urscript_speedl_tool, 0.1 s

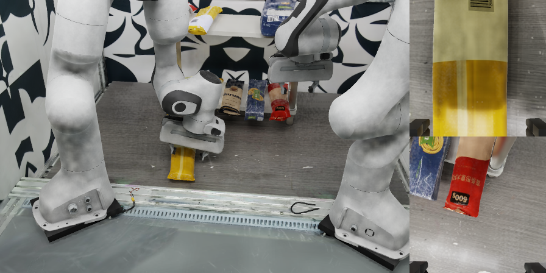R 298 615 1234, 0 100 -1, 99 0 12, 77. L -55 784 1120, -25 97 4, 97 25 -1, 78. Camera 826, 0 54 84, 100 0 0

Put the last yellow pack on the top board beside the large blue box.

speedl(in_tool([0.000, 0.000, 0.000, 0.00, 0.00, 0.00]), a=5) # right
rq_move(0) # right
speedl(in_tool([-0.018, -0.006, 0.014, 0.00, 0.00, 0.00]), a=5) # left
rq_move(0) # left
